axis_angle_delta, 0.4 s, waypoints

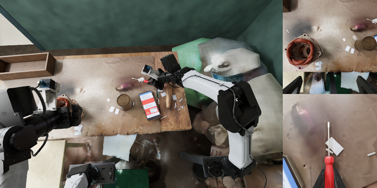R 449 14 24, 21 63 -75, 93 -36 -4, 16. L 240 337 254, 48 0 -88, 1 -100 0, 94. Camera 113 78 727, 35 -2 -94, -5 -100 0

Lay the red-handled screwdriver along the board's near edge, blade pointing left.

right position: -4.3 2.8 6.8; rotation: 0.55 -0.50 0.67 4.4; gripper: 0.2
left gripper: 9.4
